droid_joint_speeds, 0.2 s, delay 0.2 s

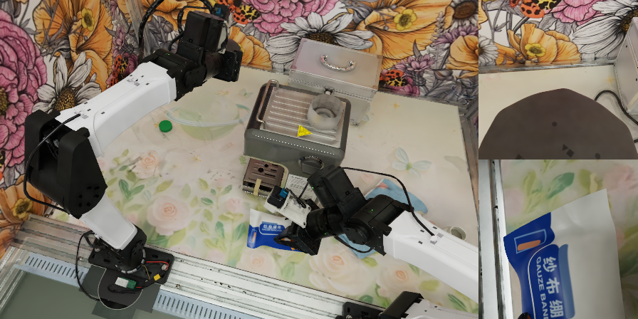R joints 52 71 42 -32 -26 -18, 121 -34 103, -6 61 -79, 97 -16 -20, 37. L joints -17 90 80 -22 -12 -6, 457 195 273, 86 -5 -51, -8 -100 -3, 73. Camera -130 11 771, 52 12 -84, 25 -97 1

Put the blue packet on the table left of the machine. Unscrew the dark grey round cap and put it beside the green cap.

[0.15, 0.28, 0.18, 0.14, 0.07, 0.15, 0.68, 0.24, -0.09, -0.37, 0.28, 0.17, 0.09, 0.31]
